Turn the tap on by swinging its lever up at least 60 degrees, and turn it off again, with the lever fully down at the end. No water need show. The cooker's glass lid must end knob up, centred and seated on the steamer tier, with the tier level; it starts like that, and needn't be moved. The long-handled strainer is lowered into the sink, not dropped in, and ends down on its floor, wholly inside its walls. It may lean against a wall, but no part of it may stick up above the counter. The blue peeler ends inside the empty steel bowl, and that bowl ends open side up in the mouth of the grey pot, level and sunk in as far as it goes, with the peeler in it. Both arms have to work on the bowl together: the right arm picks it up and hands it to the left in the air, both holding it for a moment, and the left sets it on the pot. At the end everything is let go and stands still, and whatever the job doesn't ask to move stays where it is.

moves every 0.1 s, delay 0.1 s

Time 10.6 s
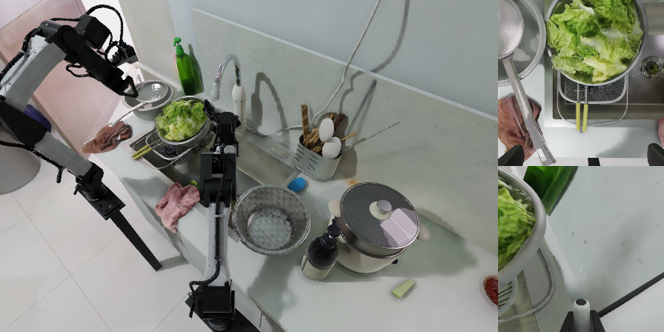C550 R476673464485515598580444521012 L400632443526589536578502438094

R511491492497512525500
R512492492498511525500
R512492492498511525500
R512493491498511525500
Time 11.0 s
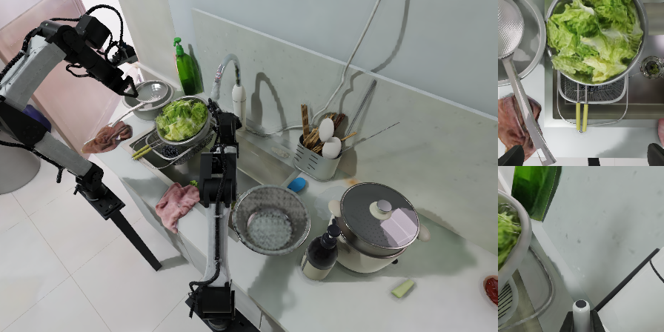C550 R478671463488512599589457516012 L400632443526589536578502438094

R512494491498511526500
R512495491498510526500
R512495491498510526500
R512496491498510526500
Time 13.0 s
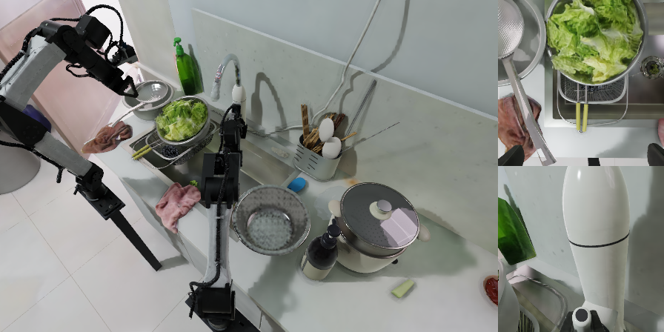C550 R488670458499503600599517500012 L400632443526589536578502438094

R502500496496502510500
R502499496496502510500
R502499496496502509500
R502500496496502509500
R502499496496502509500
R502500496496501509500
R500499498495501504500
R498498499495501500500
R495497501495501492500
R492497503495500484500
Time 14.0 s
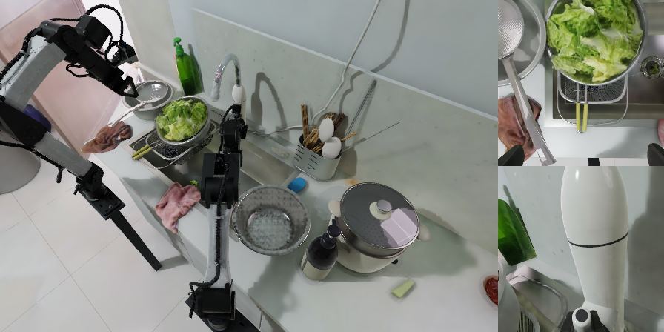C550 R488670458499503600599516500011 L400632443526589536578502438094

R490497504494499481500
R489497504494498480500
R489497504494498481500
R489498504495497481500
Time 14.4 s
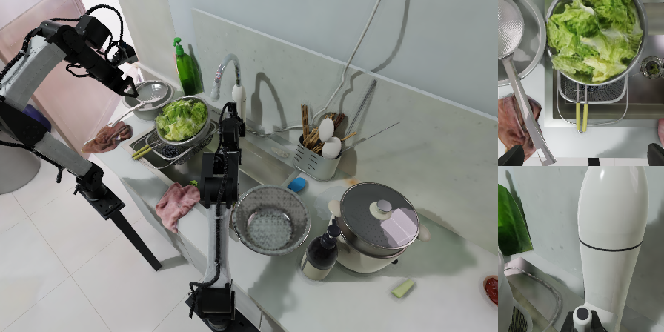C550 R486670460498506600600501502011 L400632443526589536578502438094

R489498504495497481500
R490498504495496481500
R490499504496496481500
R490499504496495482500
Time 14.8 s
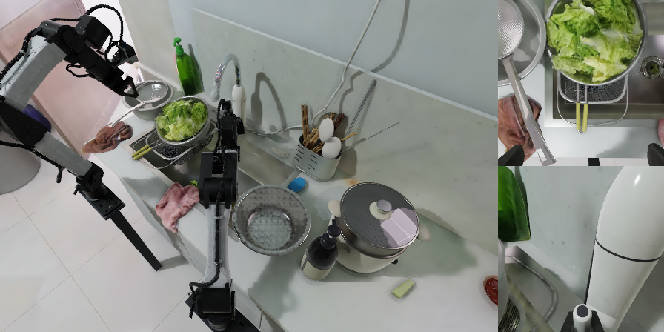C550 R483670461497511599599485505011 L400632443526589536578502438094

R488500505497494478500
R486502506497492473500
R484503507497491470500
R484505507498490468500
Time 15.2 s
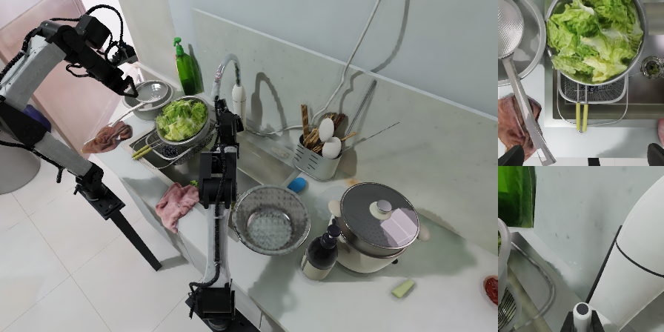C550 R481671462494516599595469511011 L400632443526589536578502438094

R484507507499489467500
R484508507500488467500
R485510506501488466500
R485511506501487467500
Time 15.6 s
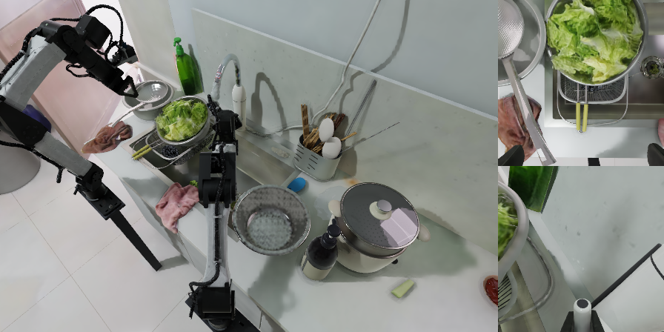C550 R477673464489520597582446520011 L400632443526589536578502438094

R487512505501487467500
R488513504501487468500
R489513504502488469500
R490513503502488469500
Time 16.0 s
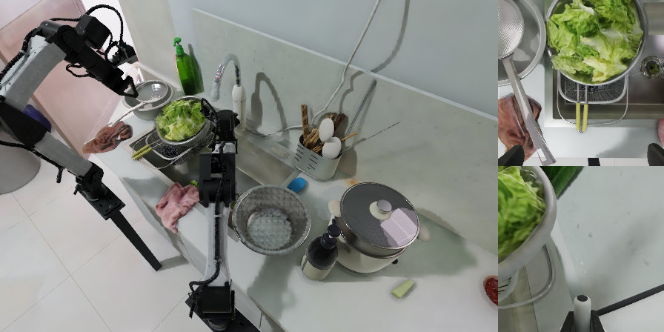C550 R474677465485523596563428527011 L400632443526589536578502438094

R491513502502490476500 L498502502499499500500
R492513501501493483500 L496504505498497501500
R493512501501495489500 L492510511496494502494
R494513500501496492500 L488516516494491502494
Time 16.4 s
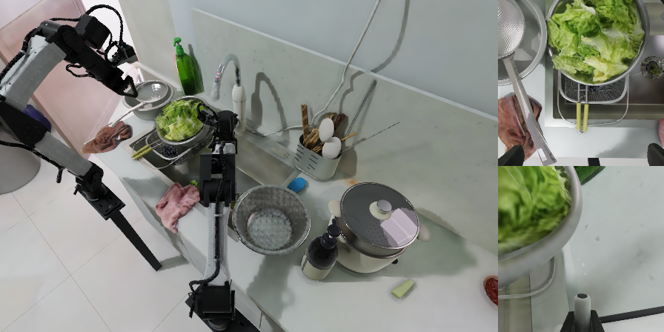C550 R473679466484525596550418529011 L399633444525590536579502439092

R494512500500496494500 L483522522492487503490
R494512500500496494500 L480526526491484504493
R495506500500496495500 L479529529490481504489
R496500499500497496500 L478530531490480505492
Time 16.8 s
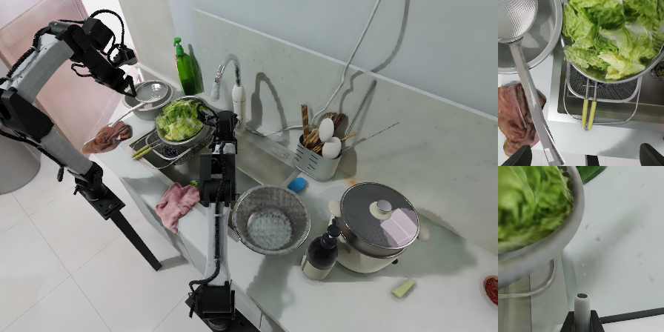C550 R473679466484525596550418529011 L393640451518594530587499450079

R496500499500497496520 L476530531490479505489
R496501499500497496520 L475529531490479505493
R496500499500497497512 L475527531491479505490
R497497500501498498500 L476524531492479505493
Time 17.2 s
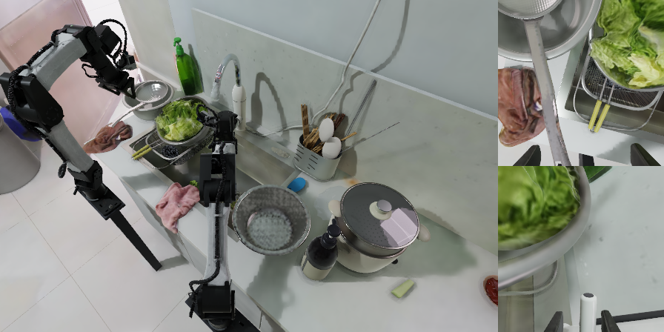C550 R473680465483526595547418531030 L386651459508598519595499468065

R498495495501498499505 L479518529494481505491
R500493491502499499505 L481513527496483505495
R502492479502499499509 L485508520497487504500
R503485469502499499507 L487504514498490503500
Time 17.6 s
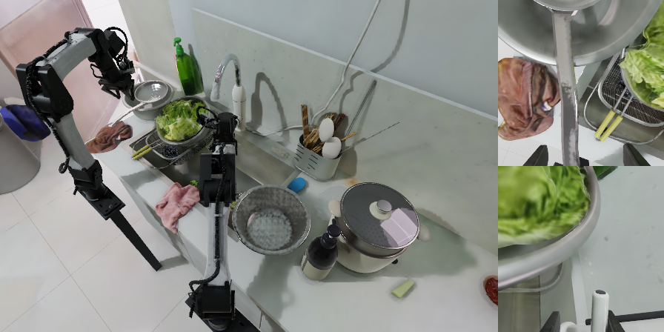C550 R473682464483526595546417531038 L381658467501599512599501483057

R501484473 L491500508499493502500
R499485475 L493497505500495502500
R500482478503499500500 L495497504500496502500
R500470478506499500500 L495497504500496502500
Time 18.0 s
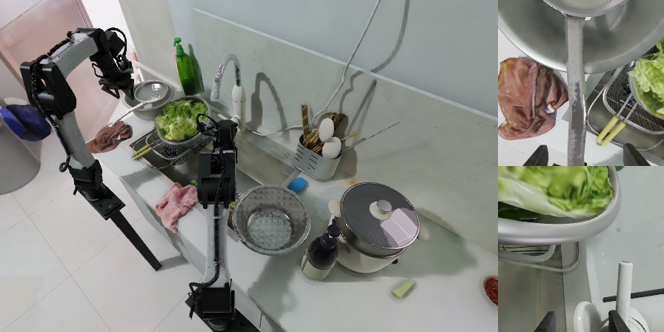C550 R472691452482536591546421540041 L380659469500599511599501486057

R501453485511499500500 L496497503500497502500
R501443492514499500500 L496498503500497502500
R502444497515500500500 L496498501
R503450497513500500505 L497499499
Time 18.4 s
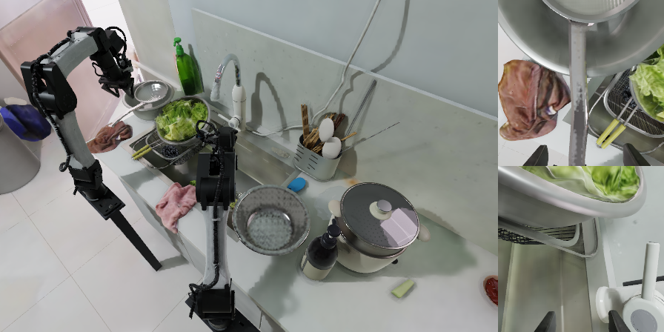C550 R472689449481535592546420540041 L380658470499599513599502488057

R503456495512500500505 L498500498
R503458493510500500500 L498500497
R503457493511500500500 L499501497
R503455494511500499500 L500500498
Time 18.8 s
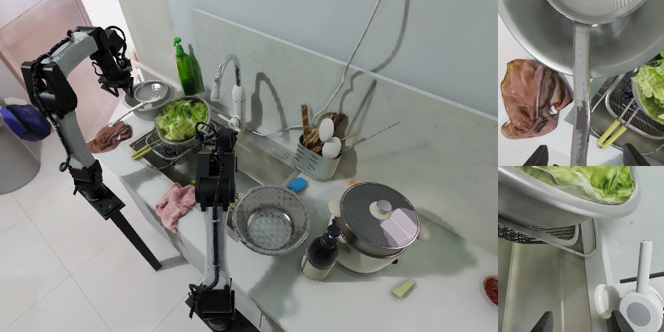C550 R472689446481535592546420540045 L379658470498599512599503489057

R504454497512500499500 L500500499
R504455499512500500500
R504456501511500500500
R504458501511500500500
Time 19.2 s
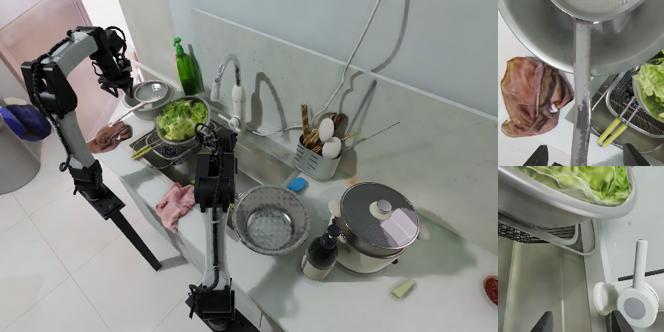C550 R472688445481534592545420539045 L379658470498599511599503489057

R504458501510501500500
R504458501510501500500
R504461502510501500500
R504471503508501500500
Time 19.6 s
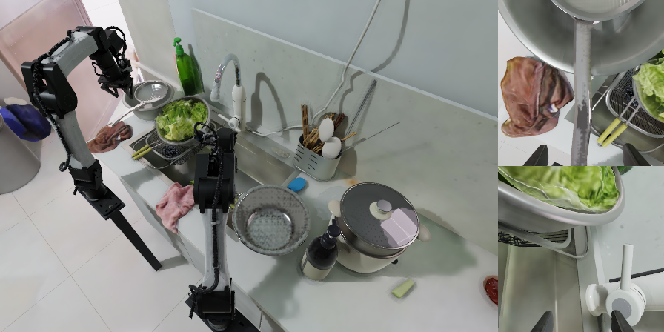C550 R472681445481528594545418534045 L379658470498599511599503489057

R503488501504501500500
R501503499
R500508499
R500507499
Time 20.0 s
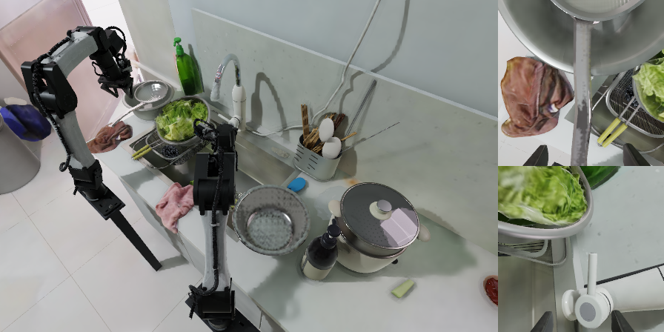C550 R473676445481524595546416530045 L379658470498599511599503489057

R500506500
R500505500
R500505500
R500505500
R500505500
R500505500
R500505500
R500504494497501500500 L500508500
R501503488496502499500 L499516501
R502501474493504499500 L498530502500499500500
R504491464492506499500 L497541503
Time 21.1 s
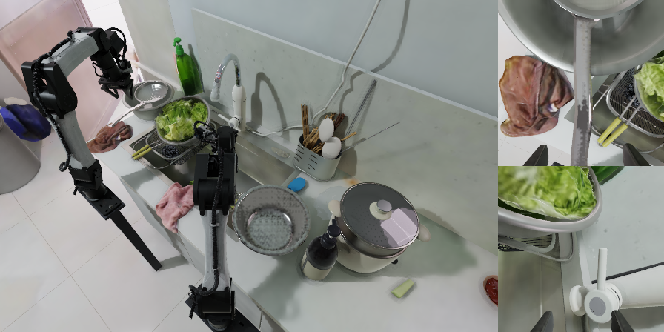C550 R473681442482529594546418534045 L378662469498600509599503490057

R503480471496506499500 L498532505502498499500
R504474471497507498500 L500522508505499499500
R505481467495508498500 L501517510506499499500
R504491457490509498500 L501520507505499499500
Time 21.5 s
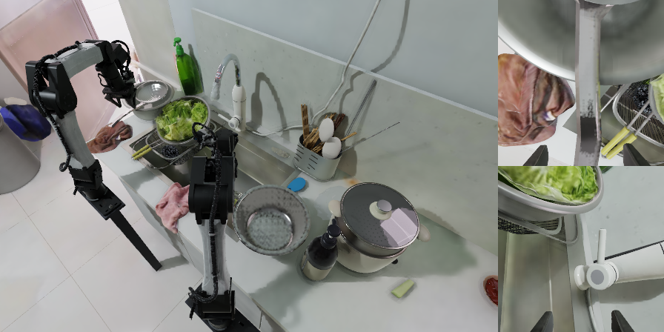C550 R476676431489534593546419535045 L378671470497600508599503490057

R502491455490509499500 L501517505504499499500
R501490455490509499500 L501513504504499499500
R502492454489510499500 L501510504504499499500
R504494453489510499500 L501509503
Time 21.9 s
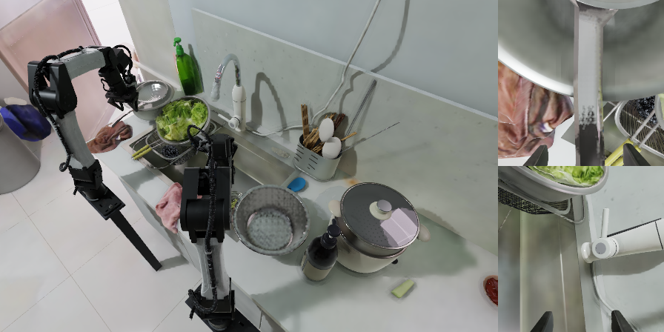C550 R477673417497543590547421539045 L378676470498600509599503491057

R504496452488510499500 L500507502
R505498451487510499500 L500505501
R505499451487511499500 L500505500
R505500449487511499500 L500505499
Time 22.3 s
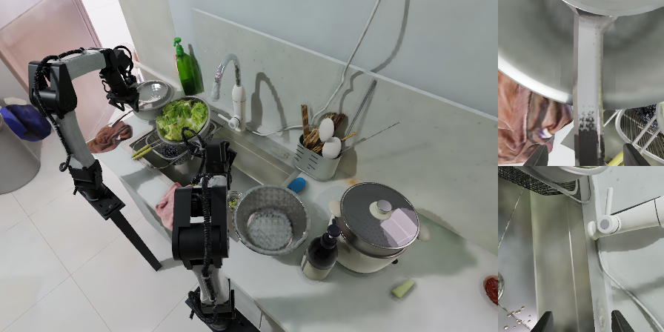C550 R479669404505551586549424542045 L378676471498599510600503491057

R505502448486511499500 L500504498
R505503447486511499500 L500502499
R506503447486511499500
R507504446485511499500 L500497501
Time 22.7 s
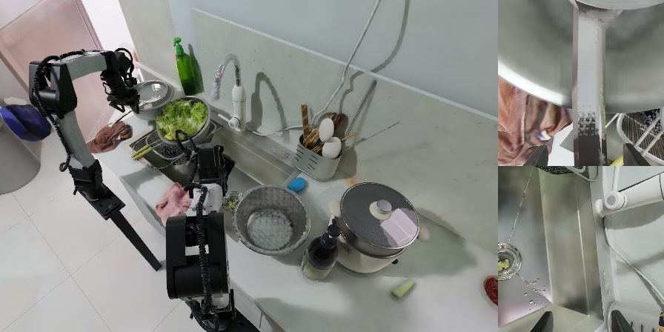C550 R480666390513558580552427545045 L378679470498599510600503491057

R507505445485511498500 L500496500501500500460
R508505444484511498500 L500496499501500500460
R507507442484511498500 L500497499500500500463
R509506442484512498500 L500498499500500500478
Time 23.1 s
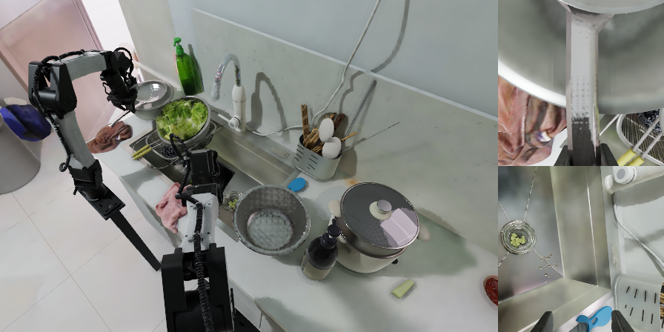C550 R481664375520567572556432548045 L378678471498599511600503491022

R509506441484512497500 L500498499500500500479
R510505441484512497500 L500498500500500500479
R510503441484512497500 L500498500
R511499441485512496500 L500498500
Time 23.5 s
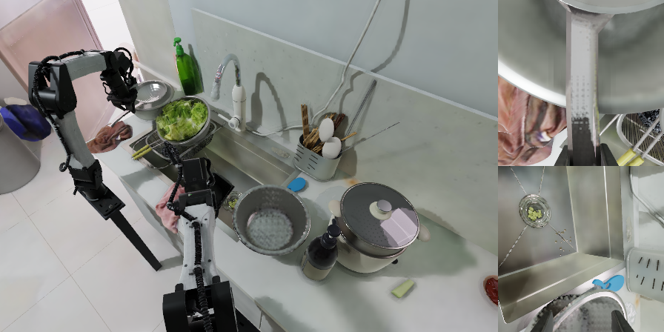C550 R482664362526574562559437551045 L378678471498599511600503491022

R511495443486512496500 L500498500
R511491444487512496500 L500498500
R512489444488512496500 L500498500
R512490443488512496500
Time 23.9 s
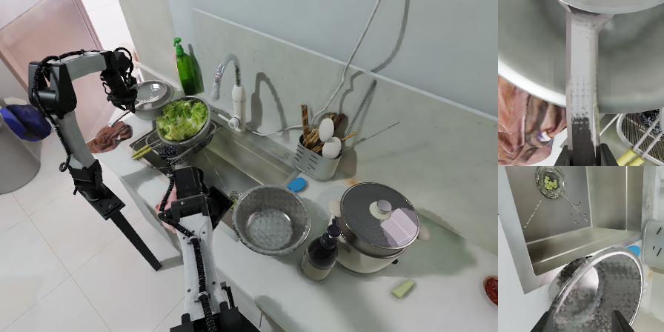C550 R483664345532581550562443553045 L378678471498599511600503491022

R513490442487513495500 L500495500
R514489441487513495500 L500491499
R514490454489511495500 L500491500
R515491462492509495500 L500482499
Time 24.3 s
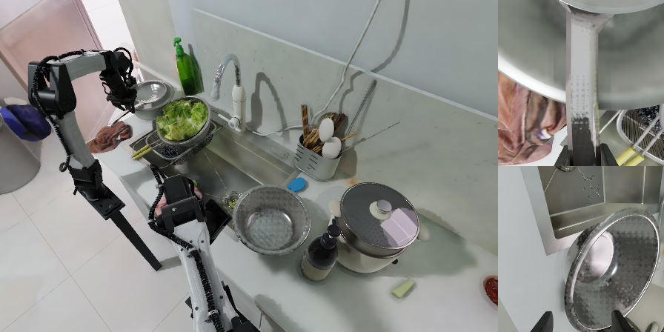C550 R484662334536585540566447554045 L378678469497600510600503491022

R514492468493508495500 L500474499
R510492477495505495500 L501462499504500499490
R509491483497504495500 L501457498505500499490
R509491489498503496500 L500466497504500499490
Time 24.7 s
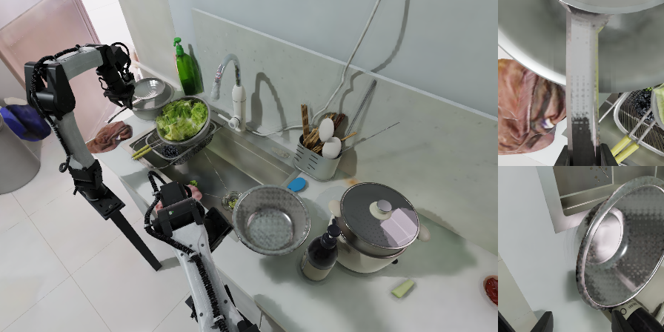C550 R485662328538586534568449553045 L378669469498599512600503491022

R508491491499502496500 L500472497503500500490
R508491493499502496500 L500478497
R507492493499501496500 L501479499501500500490
R507493494499501496500 L501479501502501500490
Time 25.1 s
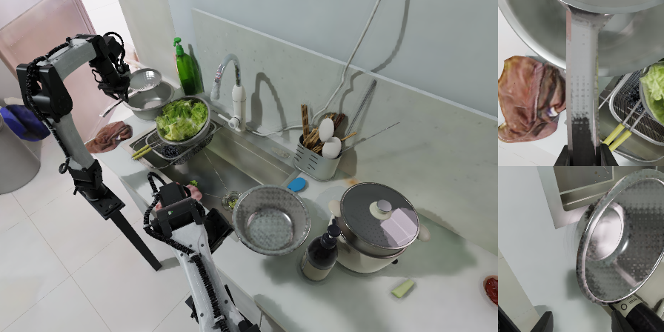C550 R486661327540586533568448552045 L377661468498599515600503492022

R505496495499500497500 L502483501502501500490
R503498497 L502487501
L502488502502501500490
L502488503
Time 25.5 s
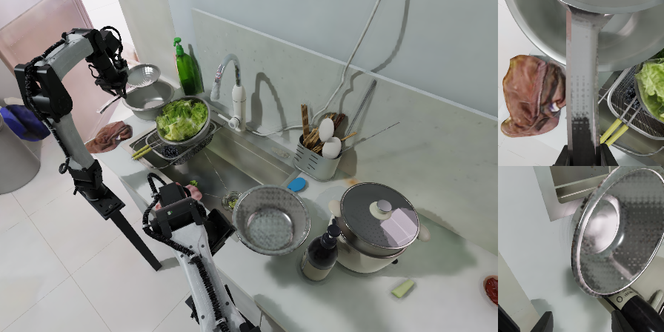C550 R488660326542585532567447552045 L377657467498599515600503492022

L502487503503501500490
L502486504504501499490
L502488504503501500490
L502490504
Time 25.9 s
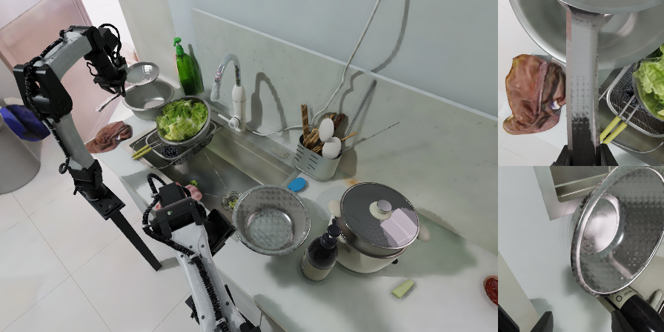C550 R488660326542585532567447552045 L377654467499599516600503492022

L502493504
L502496504
L502496504
L502496504
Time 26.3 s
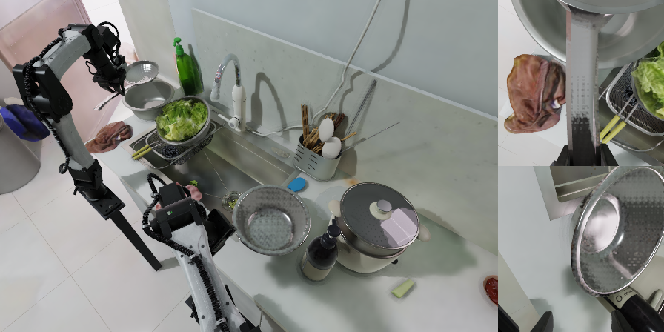C550 R488660326542585532567447552045 L377653467499599517600503492022

L502497504
L501499503
L501501502
L500502501
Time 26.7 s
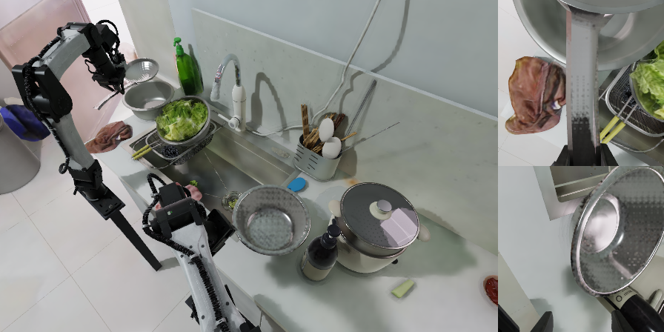C550 R488660326542585532567447552045 L377652468499598518600503492022

L500502501
L500502501
L501502501
L501502501
L501502501
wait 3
L504502496500502499490
L508502491500503499490
L517501479501507499490
L524501469501511499490
L520497472502510498490
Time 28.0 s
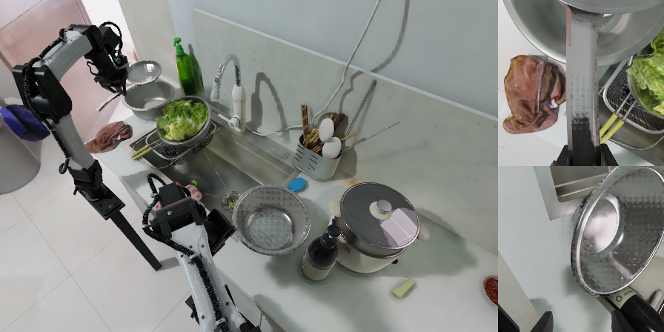C550 R488660326542585532567447552045 L382654463499599516599503486022

L520496472503510498490
L521499470503510498490
L526502464502512498490
L520501474502509498490
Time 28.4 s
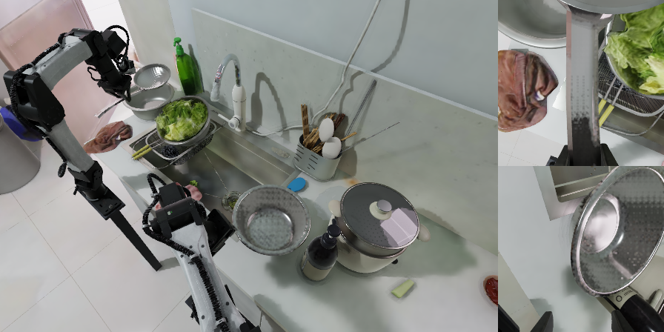C550 R488660326542585532567447552045 L389652453502598519596503473022

L519500476502508497490
L520502474502508497490
L526504467501511498490
L520503474501508498490
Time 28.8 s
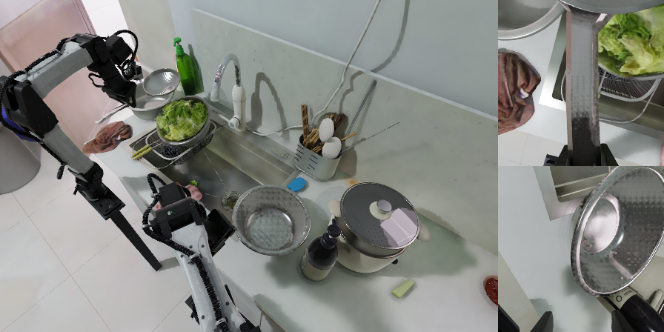C550 R488660326542585532567447552045 L397652445506598519592503460022

L519502476502507498490
L519505475502506498490
L525506468502509498490
L519504477501506497490
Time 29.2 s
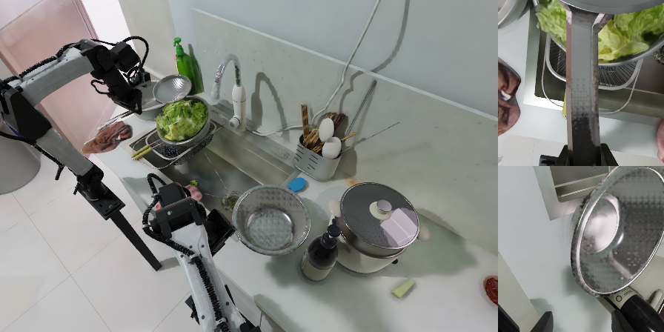C550 R488660326542585532567447552045 L404653435509598520586503448022

L519505480502505497490
L521507479502506498490
L528509472502510498490
L521507479501507498490
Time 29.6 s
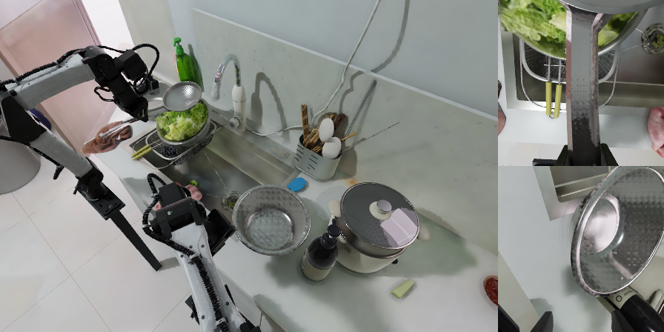C550 R488660326542585532567447552045 L412654427512597519578503438022

L520508483502505497490
L522510482502506498490
L529513476502510498490
L522510483502507498490
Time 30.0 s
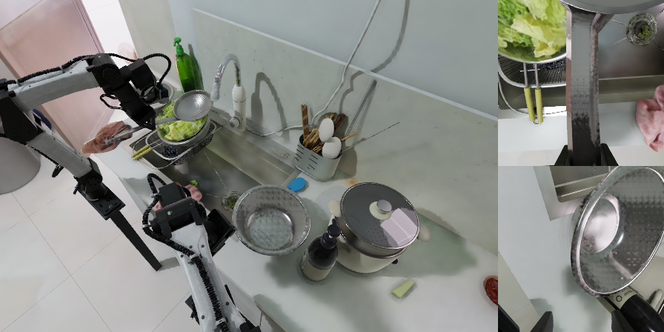C550 R488660326542585532567447552045 L420656419515597519570503429022

L523515488501506498490
L527520488501507499490
L534525484501510500490
L527521487501508500490
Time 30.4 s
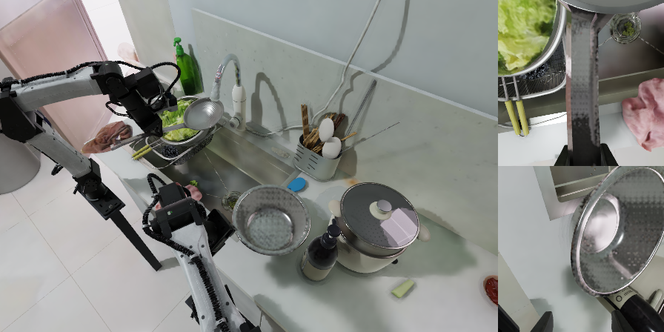C550 R488660326542585532567447552045 L428659414518597518561503421022

L527521491501507499490
L529523493501508499490
L536528490501512500490
L527525492501510500490
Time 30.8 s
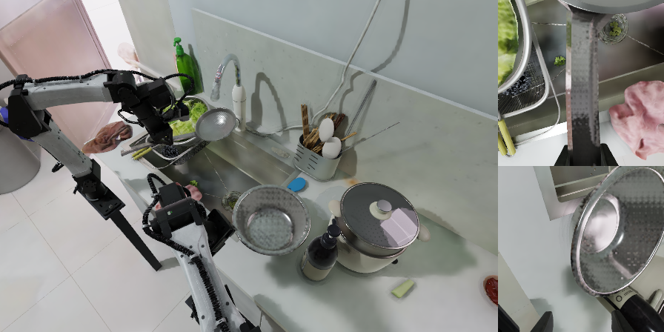C550 R488660326542585532567447552045 L437665410520597516553503415022

L528525495501511500490
L530525497500512499490
L538530496500515499490
L530523496500512499490
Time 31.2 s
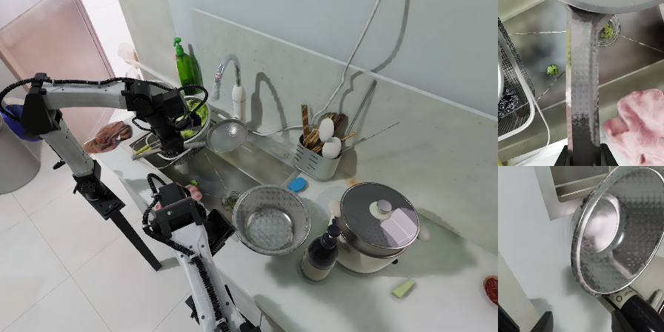C550 R488660326542585532567447552045 L444673409519597515543505410022

L533520498500513497490
L537518499499515495490
L545523500498517496490
L536516499498514496490
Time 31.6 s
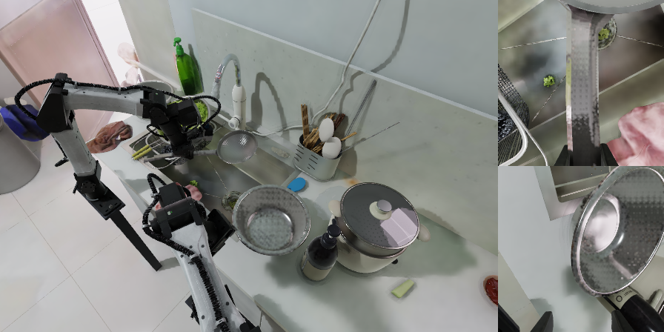C550 R488660326542585532567447552045 L452681409519597513532507405022

L536517501498514495490
L535519502498514494490
L539522503497515494490
L534532504497514494490
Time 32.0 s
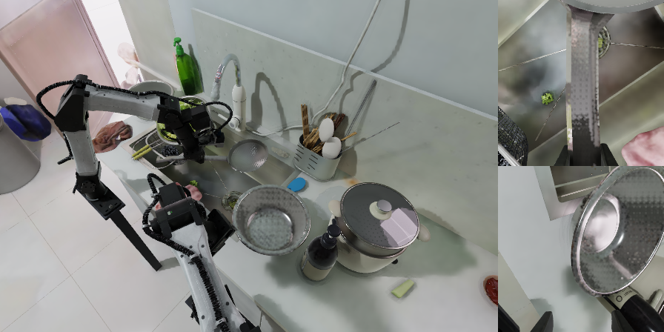C550 R488660326542585532567447552045 L462689410521597510518506402022

L529535505497513494490
L523531506497510493490
L515537507497507493490
L507544506497505494490
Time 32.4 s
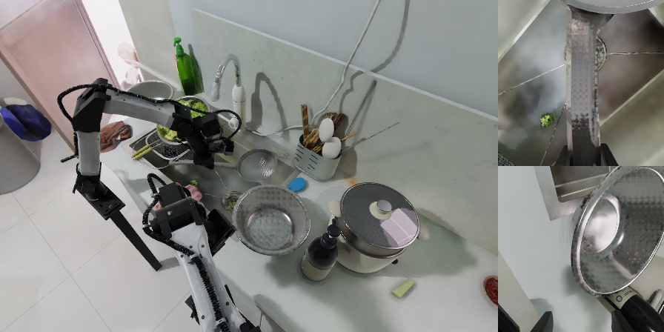C550 R488660326542585532567447552045 L468696411526596508510506401022

L502546504497504495490
L501550504497504495490
L503549505497504494490
L505544506497504493490
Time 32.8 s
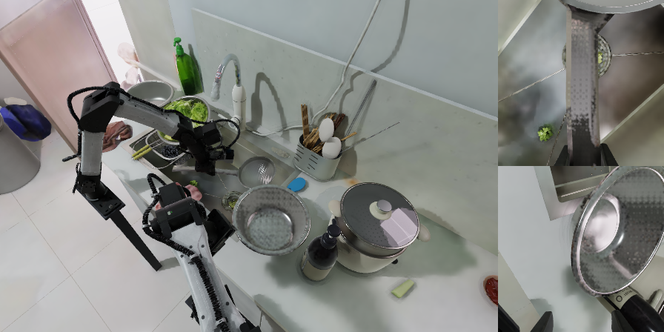C550 R488660326542585532567447552045 L466710412527596507507506400022

L504545506497504493490
L504546505497504492490
L503543504497504493490
L502545503496504493490
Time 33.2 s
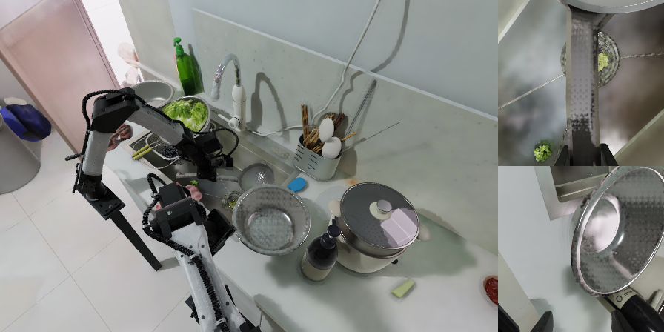C550 R488660326542585532567447552045 L466723414530595507504506400022

L502545504496504492490
L502539503496504493490
L500541503497504493490
L501540503497504492490
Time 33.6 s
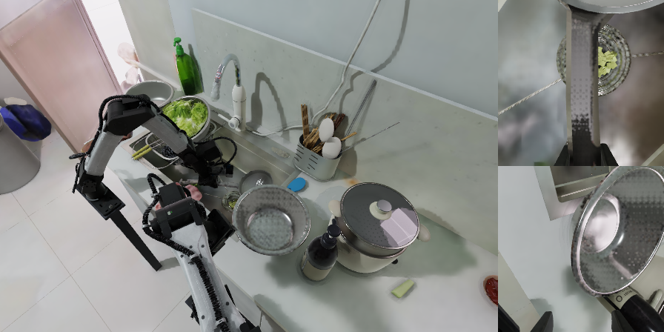C550 R488660326542585532567447552045 L466736416534594506502505400022

L500532501497504493490
L498531501496504494490
L498527501496504494490
L499526501496503494490
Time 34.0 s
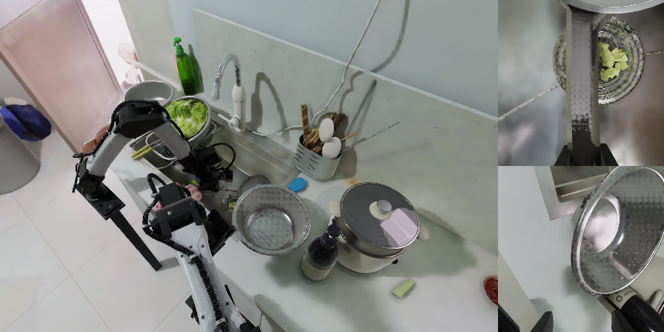C550 R488660326542585532567447552045 L467745417537593505500506400022

L498525500496503495490
L498521499496503495490
L499517499496503495490
L500514499496502495490
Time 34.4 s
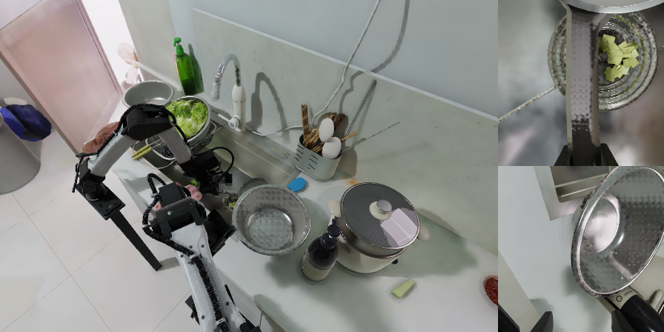C550 R488660326542585532567447552045 L466751417538592504499505400022

L500511499496502496490
L500511498496502496490
L500511499496502496490
L500511499496502496490
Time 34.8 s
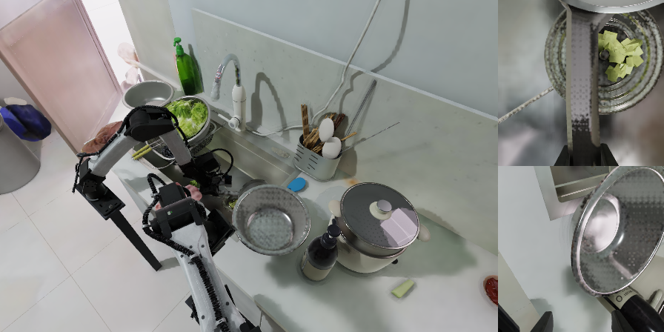C550 R488660326542585532567447552045 L466754417539592504498505400022

L500510499496501497490
L501509499496501497490
L503506499496501496490
L503504500496501496490
